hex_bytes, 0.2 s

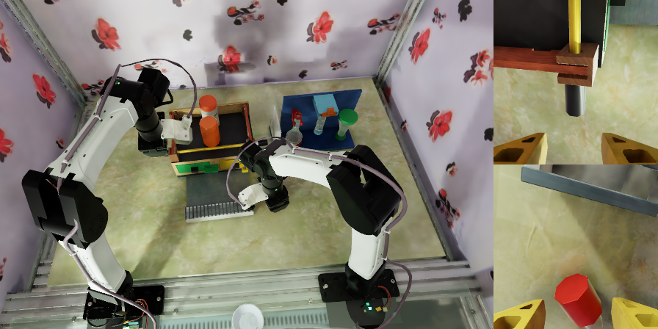R 67 819 377, 9 100 3, -39 1 92, 38. L -253 660 470, -8 98 20, 12 21 -97, 32. Camera 841, -2 85 52, 100 2 0

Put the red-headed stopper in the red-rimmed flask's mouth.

85D80C7DF79C68759C95D800800800800800800A44
